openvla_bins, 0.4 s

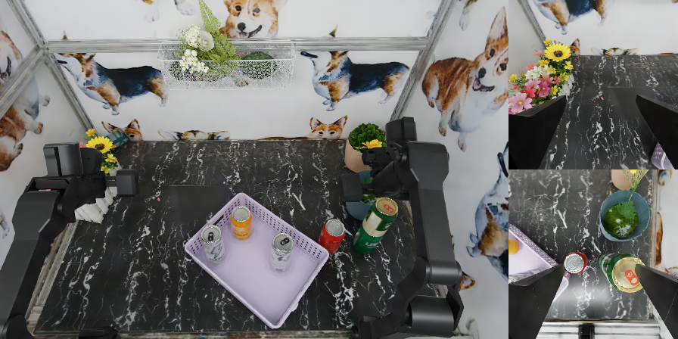R 289 64 743, 0 34 94, 100 -3 1, 86. L -359 19 751, -1 -19 98, 100 -2 1, 86. Camera 880, -1 -63 -77

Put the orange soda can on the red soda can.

56 131 144 127 93 87 255 128 128 128 128 128 128 255
